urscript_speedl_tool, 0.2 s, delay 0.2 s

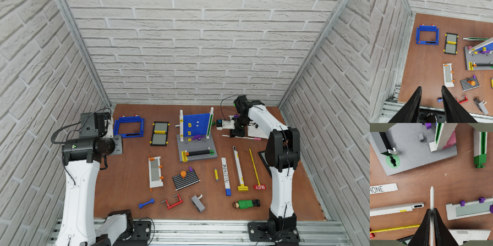R 262 817 566, -18 98 5, 14 -2 99, 5. L -267 607 371, -6 83 56, 99 -1 13, 36. Camera 897, 1 78 62, 100 -1 0

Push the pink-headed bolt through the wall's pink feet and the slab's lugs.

speedl(in_tool([-0.047, -0.091, -0.091, -0.02, -0.11, 0.31]), a=5) # right
rq_move(255) # right
speedl(in_tool([0.000, 0.000, 0.000, 0.00, 0.00, 0.00]), a=5) # left
rq_move(152) # left
